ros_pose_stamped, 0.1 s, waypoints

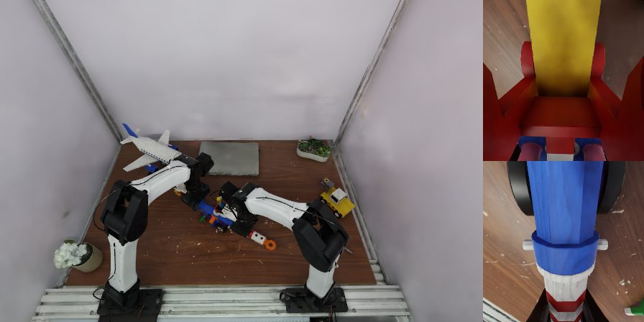R 223 -73 64, -1 1 -100, 86 -51 -1, 28. L 337 114 61, -1 1 -100, 85 -53 -1, 52. Camera -120 -53 896, 63 -1 -78, -1 -100 1
right_pose: {position: {x: 0.2225, y: -0.0733, z: 0.0635}, orientation: {x: -0.870, y: -0.493, z: 0.002, w: 0.006}}
right_gripper: {position: 0.0279}
left_pose: {position: {x: 0.3365, y: 0.1142, z: 0.0612}, orientation: {x: -0.874, y: -0.487, z: 0.002, w: 0.006}}
left_gripper: {position: 0.0519}

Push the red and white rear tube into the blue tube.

right_pose: {position: {x: 0.2191, y: -0.0775, z: 0.0635}, orientation: {x: -0.872, y: -0.489, z: 0.014, w: -0.004}}
right_gripper: {position: 0.0261}
left_pose: {position: {x: 0.3368, y: 0.1143, z: 0.0612}, orientation: {x: -0.874, y: -0.485, z: 0.003, w: 0.004}}
left_gripper: {position: 0.0378}
